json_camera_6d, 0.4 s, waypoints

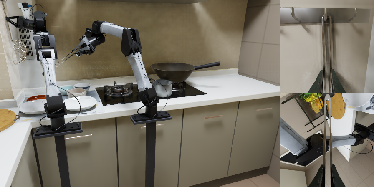R -348 -226 1110, -65 53 -55, 55 82 15, 17. L -748 -423 1175, -94 -20 -27, -20 -30 93, 17. Camera 467, 0 -95 -32
{"right": {"position": [-0.348, -0.226, 1.110], "rotation": [-0.532, 0.207, 0.821, 0.547, 0.824, 0.146], "gripper": 0.017}, "left": {"position": [-0.748, -0.423, 1.175], "rotation": [0.266, -0.933, -0.243, -0.199, -0.300, 0.933], "gripper": 0.017}}

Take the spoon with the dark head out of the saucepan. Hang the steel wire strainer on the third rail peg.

{"right": {"position": [-0.348, -0.227, 1.110], "rotation": [-0.533, 0.206, 0.821, 0.545, 0.825, 0.148], "gripper": 0.000}, "left": {"position": [-0.747, -0.423, 1.173], "rotation": [0.260, -0.934, -0.247, -0.203, -0.302, 0.931], "gripper": 0.002}}
